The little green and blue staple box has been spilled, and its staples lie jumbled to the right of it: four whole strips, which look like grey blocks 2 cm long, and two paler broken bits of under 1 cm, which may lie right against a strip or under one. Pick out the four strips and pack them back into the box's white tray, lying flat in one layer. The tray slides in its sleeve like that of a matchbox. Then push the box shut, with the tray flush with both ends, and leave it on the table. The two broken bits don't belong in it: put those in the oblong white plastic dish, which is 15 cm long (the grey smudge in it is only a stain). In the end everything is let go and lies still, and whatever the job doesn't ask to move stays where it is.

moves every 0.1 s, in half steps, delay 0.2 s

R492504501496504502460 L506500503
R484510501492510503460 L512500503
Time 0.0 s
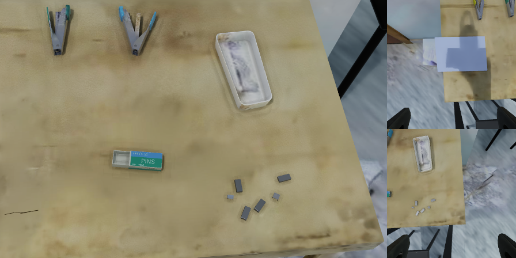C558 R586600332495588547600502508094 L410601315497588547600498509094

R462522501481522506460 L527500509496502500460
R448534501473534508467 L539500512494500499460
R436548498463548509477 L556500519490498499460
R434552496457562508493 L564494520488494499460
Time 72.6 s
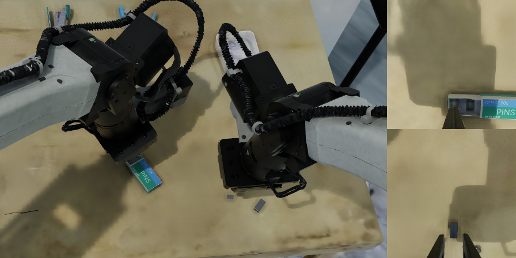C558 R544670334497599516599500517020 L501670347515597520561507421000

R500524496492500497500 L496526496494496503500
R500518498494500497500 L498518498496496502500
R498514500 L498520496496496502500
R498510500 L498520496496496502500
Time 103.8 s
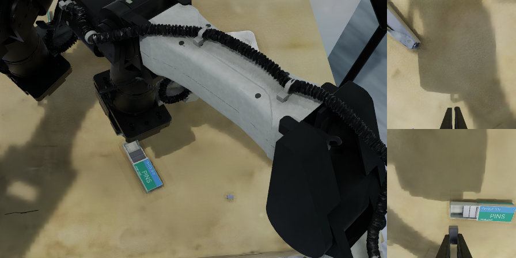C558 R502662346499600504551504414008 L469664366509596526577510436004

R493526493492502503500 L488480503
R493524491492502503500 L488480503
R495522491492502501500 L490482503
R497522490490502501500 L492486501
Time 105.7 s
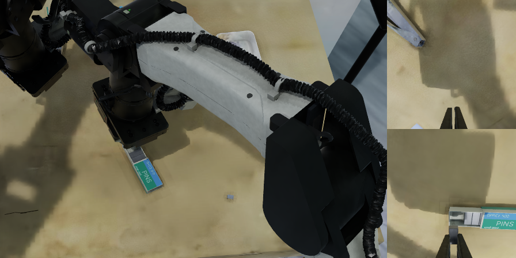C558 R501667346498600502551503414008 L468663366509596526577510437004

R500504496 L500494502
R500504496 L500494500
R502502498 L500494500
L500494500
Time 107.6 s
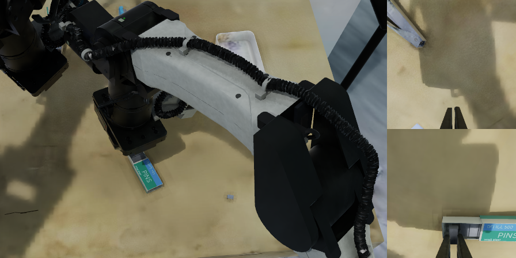C558 R502672345500600498550498413008 L468662367509596526577510437004

R504516500 L500494502
R504516500 L500494502
R504516500 L500494502
R504516500 L500494502
R504514500 L500494502
R504514500 L500494502
R504514500 L500494502
R504514500 L500494502
R504516500 L500496502
R504516500
R504514500
R504516500
R504514500
R504514500
R504514500
R504516500
R504516500
R508514503
R511514507498500498500
R519514514498502498500
R524514520498504496500
R528514525500506496500
R532514527503506494500
R530514525503504492500
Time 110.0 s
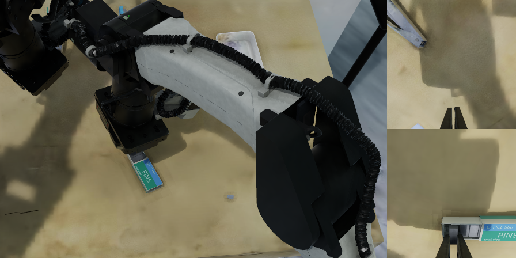C558 R502672345498600496549497413008 L468662367509596526577510437004

R526514522505502490500
R519514516505500488500
R513512511507498489500
R507512507507496489500
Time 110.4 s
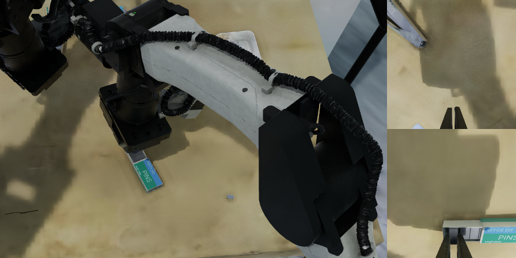C558 R503672345496600494548497412008 L468662367509596526577510437004

R504512502507494489500
R504512502507494489500
R506512505507496489500
R507512507507496491500
R507512507505496490500
R507512507505496490500
R507512507505496490500
R508512505507496491500
R508512505507496491500
R507512507505496490507
R507512507505496490507
R508512505505496490505
R504510504505496492500
R503510506507496493500
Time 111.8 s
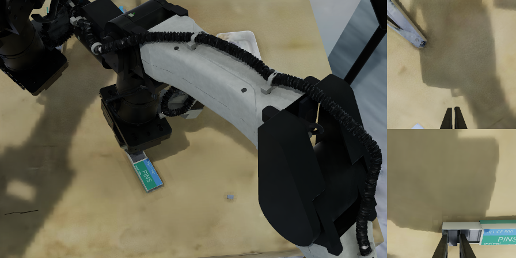C558 R503672346497600495548497412013 L468662367509596526577510437004

R503510506505496492500
R503492506509496495500
R501476508512496497500
R499442512520496504500
R499408514525496510500
R497392516529496513500
R492378519529496515500
R488388521529496515487
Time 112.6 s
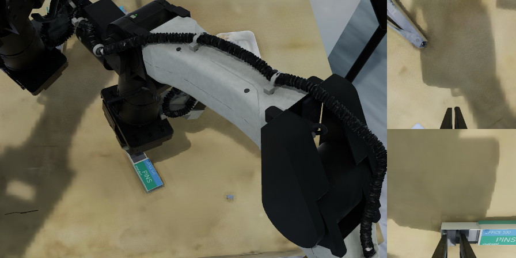C558 R504671345497600496548498412013 L468662367509596526577510438004

R490410517523498510487
R493426515521498508500
R493432515519498508500
R493432513519498508500
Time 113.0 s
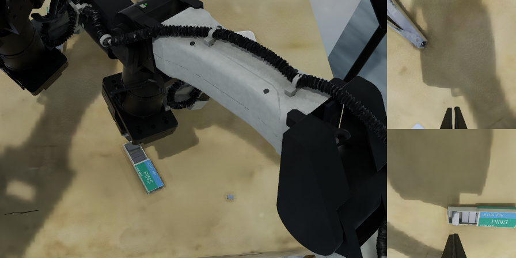C558 R503665346494600500548503412000 L468662367509596526577510438004

R493432513519498508500
R493438513518498506500
R493446513516498505500
R495464510512498503500
R497482508508498499500
R500504504505496494500
R502526502501496492500
R504538500499496490500
R504540500497496490500
R502524502501496492500
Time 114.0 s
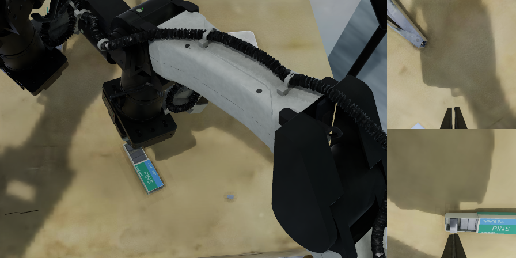C558 R504669345497600498548500412000 L468662367509596526577510438004

R500516504503496492500
R500516504503496494500
R500516504503496494500
R500516504503496494500
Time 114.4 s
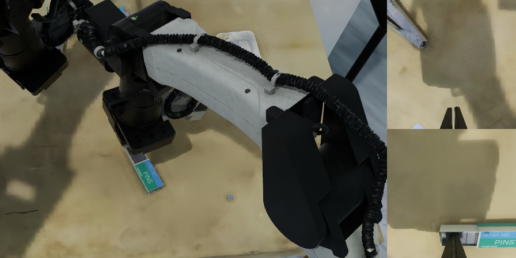C558 R504672345498600495548497412000 L468662367509596526577510438004

R500516504503496494500
R500516504503496494500
R500516504503496494500
R500516504503496494500
R500516504503496494500
R499506506504496496500
R497494508506496497500
R495470512512496501500
R491448513516496505500
R493428515519496508500
R492410517523494512500
R511400509523480510500 L509500493500502500500
R528392501525468510500 L519500488500506500500
R555388487525450508500 L545500470498512500540
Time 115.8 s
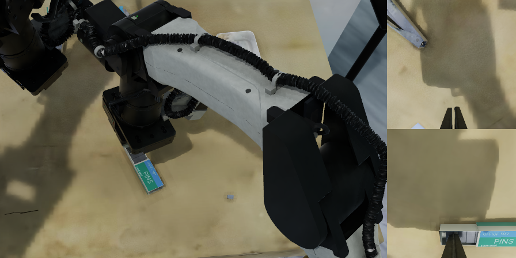C558 R505671345498600496549497413000 L468662367509596526577510438003

R580388483526436506500 L564504454498518502540
R600390481526422504500 L597508432496526502540
R608392478528412505500 L614514418494532501540
R607404474526406502500 L620516417494532501540
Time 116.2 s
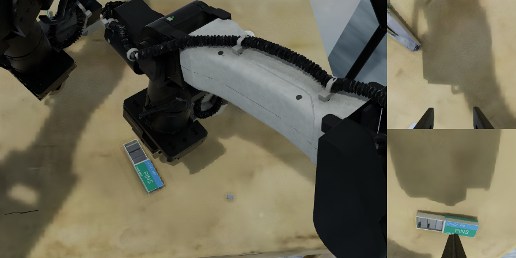C558 R515663339497600497567499426000 L473660364510596527575510434047

R605414471524402500500 L618520414496532504523
R592430478522410498500 L610524418496530504508
R584446478516418497500 L600526421494528503500
R560464485512436495500 L580530435496522502500
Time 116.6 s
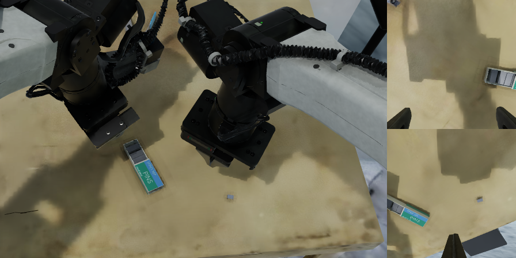C558 R531655333496600499588503453000 L490660354514596524563510423093

R543476488509452495500 L565536448494518501500
R523486494507468495500 L539540465496510504500
R514490497504480496500 L524546478496506504500
R510490503506488497500 L513550487496502504500
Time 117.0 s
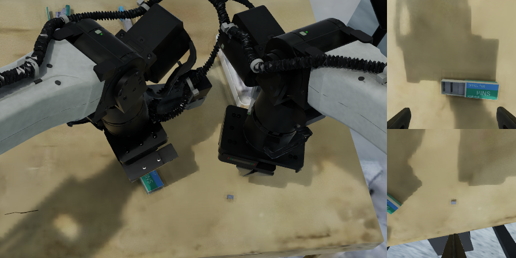C558 R542654329498600498599502485000 L506660343517596521550510414093

R508496505504492496500 L509554491
R507496507504494496500 L509556491
R505494509504496496500 L509554491
R505488509508496499500 L511550493
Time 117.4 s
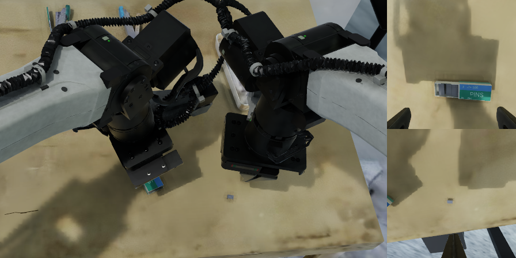C558 R543656328499600496600501490000 L507661341517596521550510414093

R505482509508498499500 L511548493
R503480510510498499500 L513546493
R503480510510498499500 L511546493
R503480510510498499500 L511546493
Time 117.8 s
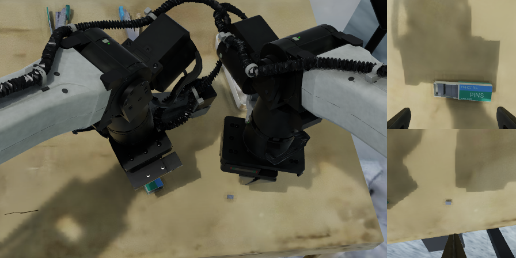C558 R543657328500600494600499491000 L507662341517596521550509414093

R503480510510498499500 L511546493
R503480510510498499500 L511546493
R503480510510498499500 L511546493
R503480510510498499500 L511546493
R501480508510498501500 L509544493
R499480508508498503500 L507536495
R497480506508498503500 L502522496
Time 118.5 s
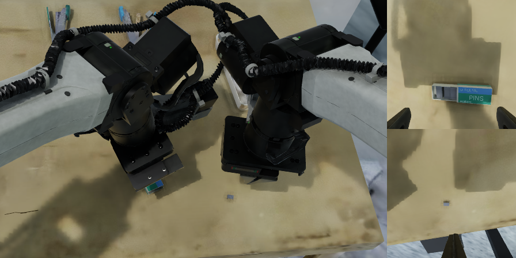C558 R544657328501600495600498491000 L507663341518596521550510414093

R497480506508498503500 L502510500
R497480508508498503500 L502508500
R497480506508498503500 L500508500
R495480506508498505500 L500508498
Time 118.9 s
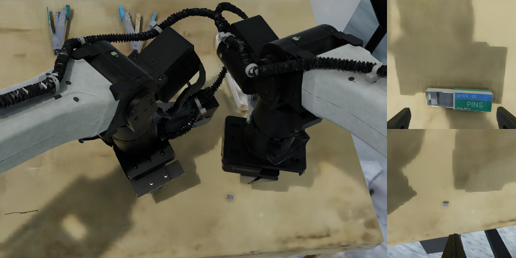C558 R544657329502600495600498491000 L508666340517597520549509413093

R495480506508498505500 L500508498
R495480506508500505500 L500508498
R495480506508500505500 L500508498
R495480506508500505500 L500508498
R495480506508500505500 L500508498
R495480506508500505500 L500508498
R495482506506500505500 L498508498
R495486506 L498504500
R498492504
R498494504
